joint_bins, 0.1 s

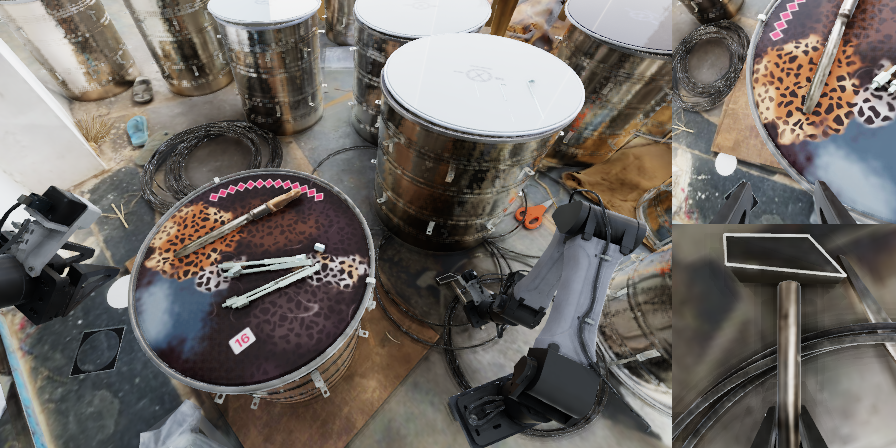R joints -47 165 45 46 -18 -49, 223 -382 24, 40 3 -92, 7 -100 0, 15. L joints 34 94 96 -76 38 83, 340 337 553, 51 -38 -77, -76 -62 -20, 47. Camera 56 61 922, 54 -14 -83, -30 -95 -3

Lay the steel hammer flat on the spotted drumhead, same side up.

128 127 128 126 130 127 0 128 128 128 127 128 128 128
